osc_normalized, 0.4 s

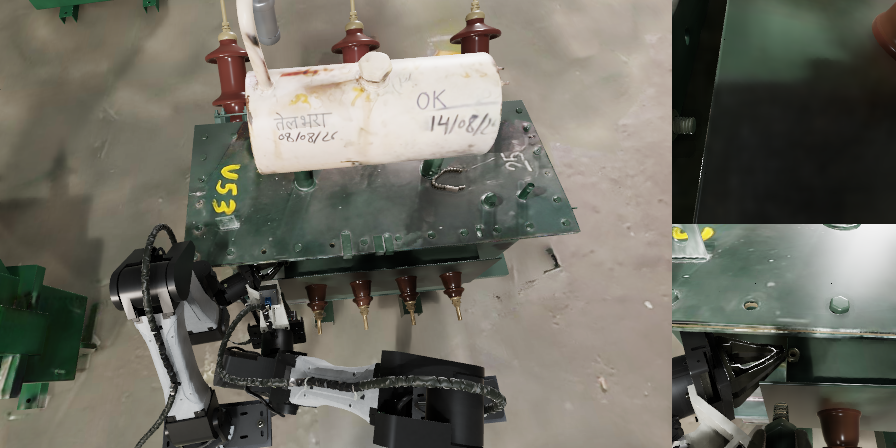R 225 91 32, 87 4 -49, 3 -100 -2, 15. L 332 104 -74, 47 -85 -21, -26 9 -96, 7. Camera 58 -22 803, 38 -2 -92, -10 -100 -1

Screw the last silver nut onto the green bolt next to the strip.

[0.000, 0.000, 0.000, 0.000, 0.000, 0.000, 1.00, -0.001, 0.002, -0.002, 0.000, 0.001, -0.005, 0.90]
